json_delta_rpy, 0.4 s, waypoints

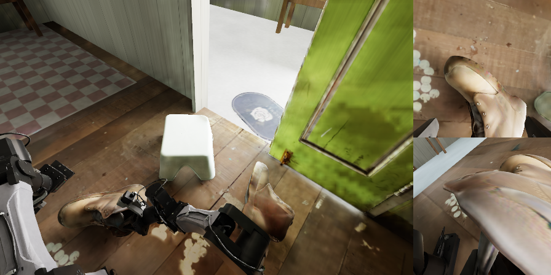R 180 218 146, -18 92 -34, 92 4 -40, 14. L 239 401 297, 36 25 -90, 84 -51 19, 92. Camera -47 -63 859, 67 -1 -75, 0 -100 1

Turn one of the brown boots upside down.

{"right": {"position": {"x": -28.6, "y": -14.5, "z": -64.3}, "rotation": {"roll": -0.1, "pitch": -16.7, "yaw": -4.4}, "grip": 0.00}}
